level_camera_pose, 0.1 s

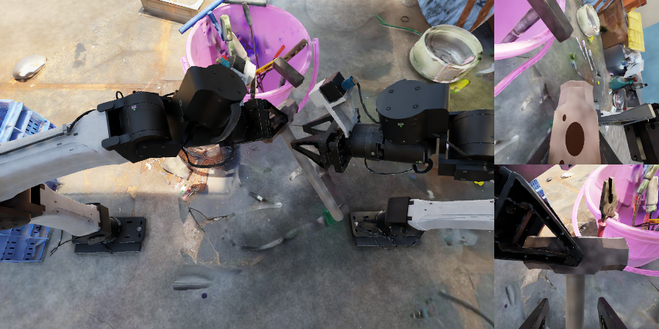R 108 414 218, -75 56 36, 55 22 81, 49. L 56 411 250, 76 52 38, 62 -75 -22, 36. Camera 745, 0 93 36, 100 0 0
R527604305425556536555522581049 L514603313576552538562425478036

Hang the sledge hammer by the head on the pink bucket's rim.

R542609307437566541566518573050 L508582314578543546560427466000
